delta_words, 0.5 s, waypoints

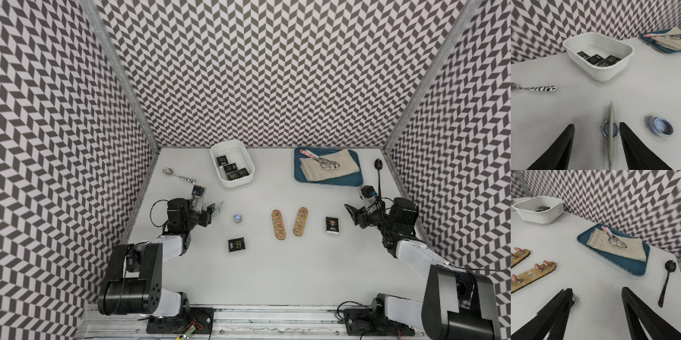R 356 759 458, -37 42 83, 88 -13 46, 67. L -198 806 481, 29 47 84, 94 3 -34, 60. Camera 884, -1 78 63, 100 1 0

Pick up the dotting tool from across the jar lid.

R left 47 down 51 near 35 tipnear 20 ccw 34 tipright 9 close 12 L right 17 down 22 near 10 tipnear 8 cw 9 tipleft 2 close 5
